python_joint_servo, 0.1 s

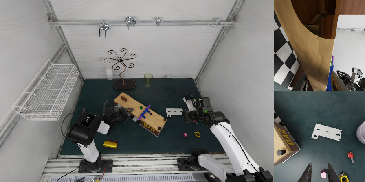R joints 7 56 54 -53 -5 -7, 258 -266 192, 55 15 -82, 25 -97 0, 27. L joints -18 100 24 61 34 -82, 334 90 98, 57 -79 -22, 13 -17 98, 39. Camera -135 66 887, 64 -2 -76, -2 -100 1
right.servo_j([0.128, 0.985, 0.948, -0.928, -0.083, -0.127])
right.gripper.move(0.027)
left.servo_j([-0.316, 1.738, 0.414, 1.066, 0.598, -1.430])
left.gripper.move(0.039)

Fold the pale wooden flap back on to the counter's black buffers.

right.servo_j([0.128, 0.985, 0.946, -0.928, -0.083, -0.127])
right.gripper.move(0.028)
left.servo_j([-0.319, 1.737, 0.412, 1.070, 0.594, -1.431])
left.gripper.move(0.027)
